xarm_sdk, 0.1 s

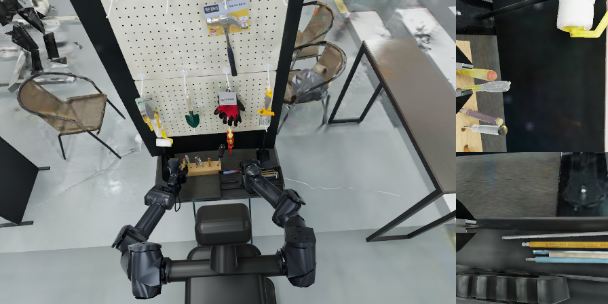R 601 -119 82, 37 12 -92, -93 -3 -37, 3. L 615 213 136, 85 -13 -50, -13 -99 3, 23. Camera -159 -25 1448, 55 -1 -84, -6 -100 -3
right.set_servo_cartesian([601.0, -119.1, 81.9, -158.0, 5.7, -86.0])
right.set_gripper_position(22)
left.set_servo_cartesian([614.7, 213.1, 135.8, 176.3, -59.7, -4.3])
left.set_gripper_position(182)

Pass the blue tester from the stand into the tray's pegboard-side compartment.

right.set_servo_cartesian([601.9, -119.5, 69.7, -158.7, 4.8, -85.8])
right.set_gripper_position(0)
left.set_servo_cartesian([622.7, 216.1, 131.9, 180.1, -59.5, -7.5])
left.set_gripper_position(185)
